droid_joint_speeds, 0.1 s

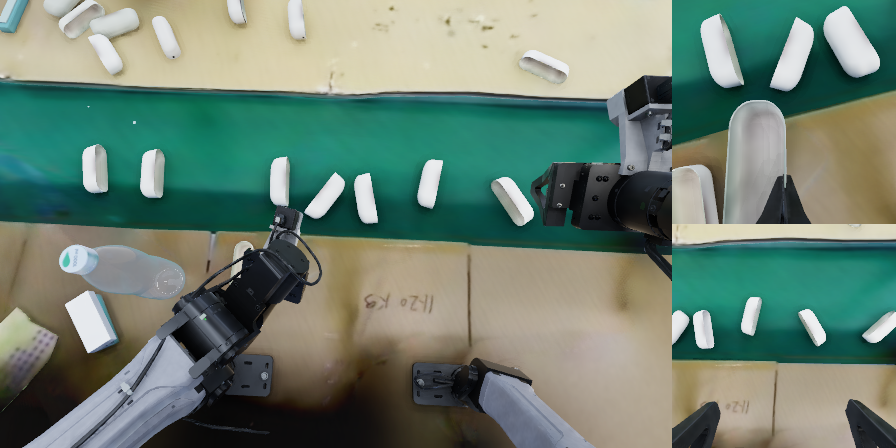R joints -13 75 98 -84 -6 -12, 272 -272 303, 48 1 -88, 1 -100 0, 92. L joints -42 53 32 -35 -14 -24, 211 102 89, 56 -17 -81, -24 -97 3, 0. Camera 103 16 702, 27 1 -96, 5 -100 0

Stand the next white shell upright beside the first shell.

[0.00, 0.00, 0.00, 0.00, 0.00, 0.00, 0.00, -0.51, 0.25, -0.32, 0.34, -0.28, -0.48, 1.00]
